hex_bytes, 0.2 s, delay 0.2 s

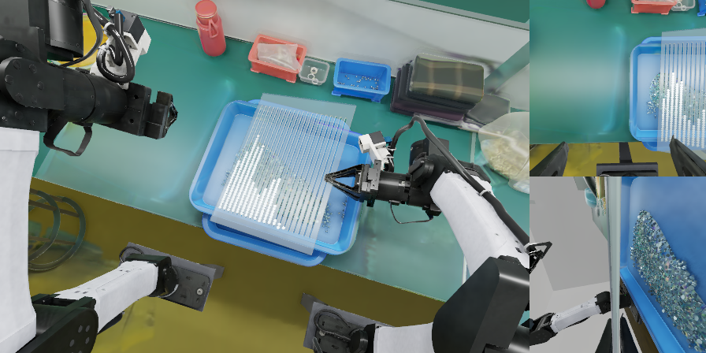R 137 553 172, -93 27 24, 26 96 -9, 5. L -193 398 242, 14 89 44, 96 -1 -29, 91. Camera 700, 0 95 30, 100 0 0

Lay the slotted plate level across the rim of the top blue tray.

80B90280A647825813D05800800800800800800000
